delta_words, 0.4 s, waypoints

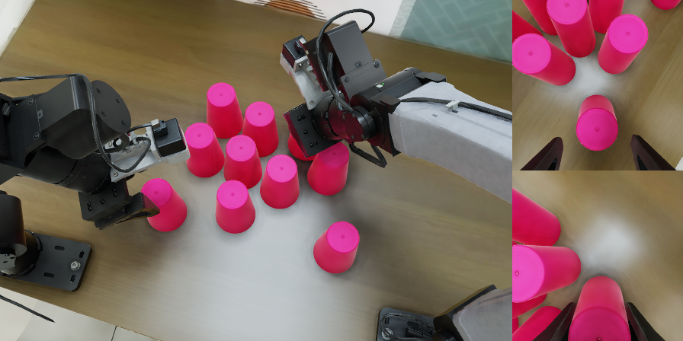R 73 639 358, -25 87 42, 86 0 51, 50. L -151 598 237, 44 89 12, 30 -2 -96, 64. Camera 705, -1 92 40, 100 1 0

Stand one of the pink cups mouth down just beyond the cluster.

R left 11 up 71 away 39 tipaway 1 ccw 7 close 2 L right 6 up 2 away 2 tipaway 1 tipright 2 close 1
